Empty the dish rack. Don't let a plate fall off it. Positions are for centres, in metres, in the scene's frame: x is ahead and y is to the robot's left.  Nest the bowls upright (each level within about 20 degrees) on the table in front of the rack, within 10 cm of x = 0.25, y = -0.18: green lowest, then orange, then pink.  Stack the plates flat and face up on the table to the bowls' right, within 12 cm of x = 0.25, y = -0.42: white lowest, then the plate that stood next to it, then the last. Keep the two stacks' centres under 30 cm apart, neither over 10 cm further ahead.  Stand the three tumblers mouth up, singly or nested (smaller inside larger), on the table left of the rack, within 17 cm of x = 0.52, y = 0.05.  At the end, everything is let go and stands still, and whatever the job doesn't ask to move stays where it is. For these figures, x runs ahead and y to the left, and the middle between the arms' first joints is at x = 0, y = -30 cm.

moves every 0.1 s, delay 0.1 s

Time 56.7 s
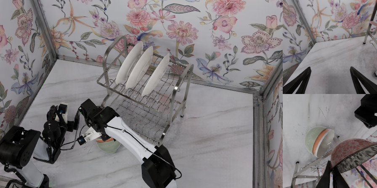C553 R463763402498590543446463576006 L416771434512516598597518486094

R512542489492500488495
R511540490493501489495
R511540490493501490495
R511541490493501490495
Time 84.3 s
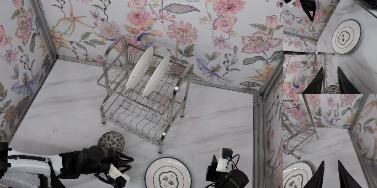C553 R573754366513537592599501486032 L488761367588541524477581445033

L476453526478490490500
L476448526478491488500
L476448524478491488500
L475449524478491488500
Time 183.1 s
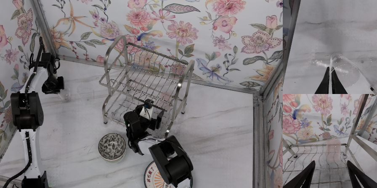C553 R516767433552516584585499448077 L397785467504598521598492516006

L499494503
L499494503
L500494503
L500494503
L500494503
L499494503
R504501506500501500500 L500496503
R509501511501502500500 L500499502
R517503522501503499500 L500499502501500500514
R523501532503504499500 L500500502501500500506
R524498537505504499500 L500500502501500500516
R522497537506504500500 L500500502501500500510
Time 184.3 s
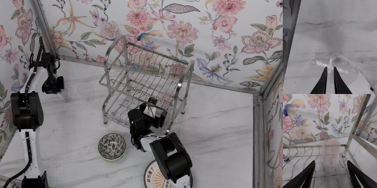C553 R523771439557516581582496443077 L397784467504598522598492516018

R517496532505502500500 L500494502501500500508
R512495528505501500500 L500489501
R507493521504500500500 L500478501
R503492516504499501500 L500470499
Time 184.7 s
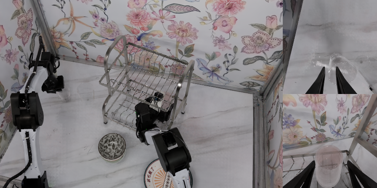C553 R529773447560513579580497440077 L397782468504597523598492516026

R500491511503499501495 L504469493501502499500
R498491508503499501495 L508473485501503498500
R498491507503499501490 L516482471502507496500
R499493506503499501490 L523484464505510494500
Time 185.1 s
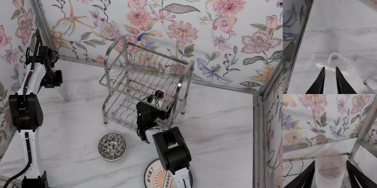C553 R530772448560513579580497440070 L397773467504596527598491515026

R499493506503499501490 L530484464509513491500
R499494505502499501490 L534482471514514490500
R499492502502500501490 L535483476516514489506
R498489499502500501495 L535485477516514489506
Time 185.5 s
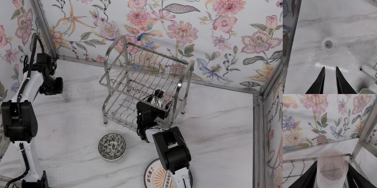C553 R529772450559512580581498441063 L405768452514594532599484504028

R492486487501500501495 L535486478516515489505
R486483477501500501495 L535486477516515489500
R480480465501500501505 L534486477515514490500
R475475457502499502500 L532486478514514490500
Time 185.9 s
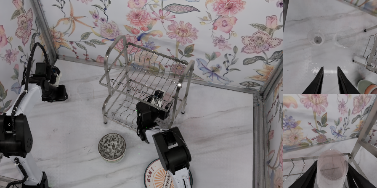C553 R528772446558513580581497442063 L413764443526587542597476490033

R478475462503499502500 L527489485512512491500
R481473462503498503500 L525491485511511491500
R483474461503497504500 L525493483511511492500
R485476460503497505500 L525493481510511492500
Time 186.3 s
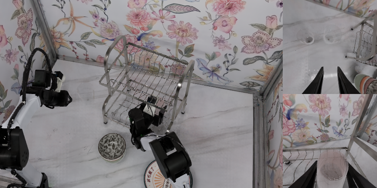C553 R520768436554513583584498446063 L419761436535581547593471479033

R481473459503494506500 L526490481510512492506
R479474458503492507500 L526489482511512491506
R481477459502491506500 L526492481510511492500
R479477460501488507500 L527493478510512492500
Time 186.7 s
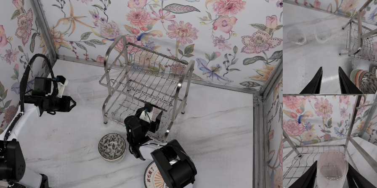C553 R513761424546513588588504453063 L425757429544574551590468469038

R478479460501486508500 L528490478511512491500
R481483464500486507500 L525491481510511492500
R479483464501484509500 L527490478511512491500
R477484464500481509500 L529489475512513490500
